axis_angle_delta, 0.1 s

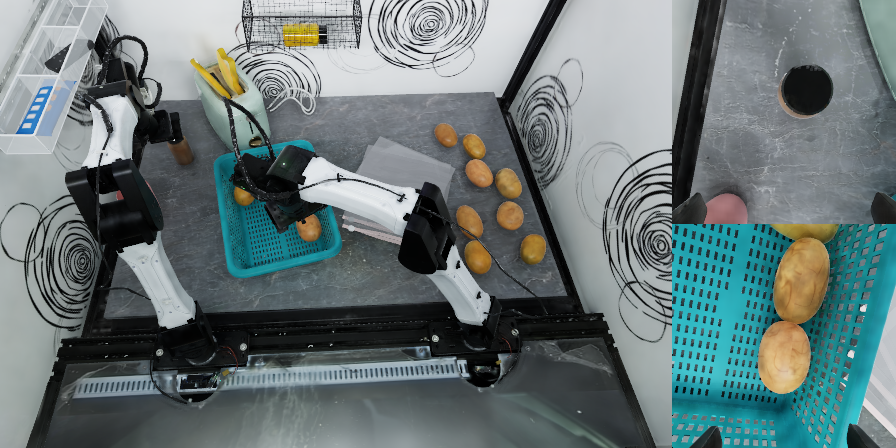R 263 80 151, 35 -5 -94, 42 -89 20, 73. L 479 423 168, 41 9 -91, 20 -98 0, 91. Camera -198 27 901, 49 -3 -87, -5 -100 1

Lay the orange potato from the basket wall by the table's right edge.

right position: -0.7 0.4 0.2; rotation: -0.54 -0.75 -0.37 2.7; gripper: 7.3
left position: 0.0 0.0 0.0; rotation: -0.65 0.67 -0.35 0.1
